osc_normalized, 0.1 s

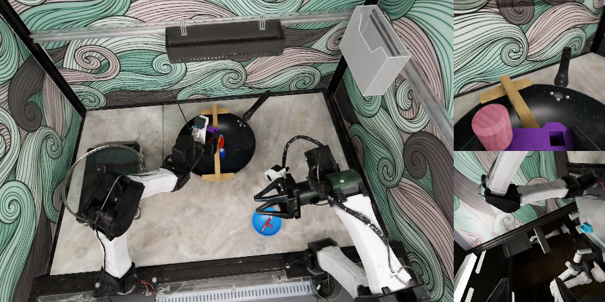R 108 -117 329, -13 99 -8, -41 -13 -90, 39. L 464 2 164, 86 -48 -20, -49 -87 0, 68. Camera -116 -31 968, 52 -2 -86, -9 -100 -3

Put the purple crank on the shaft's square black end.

[0.000, 0.000, 0.000, 0.000, 0.000, 0.000, 0.17, 0.002, -0.001, -0.009, 0.000, 0.000, 0.000, 0.42]
